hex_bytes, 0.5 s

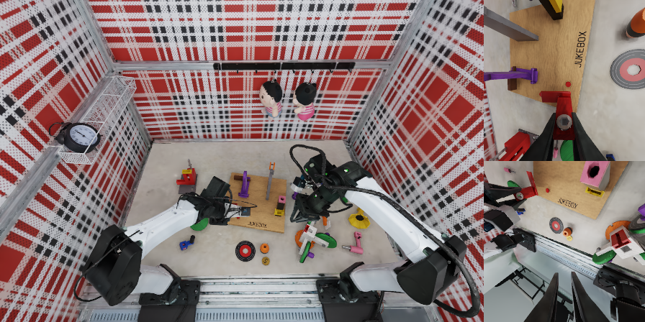R 176 659 302, -47 88 -13, 87 48 11, 20. L -53 771 379, 35 88 32, -6 36 -93, 23. Camera 880, 0 77 64, 100 0 0

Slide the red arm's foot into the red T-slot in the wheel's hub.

8037FB7FF8047F980DCB5A968C37B0906A71BEDFE5
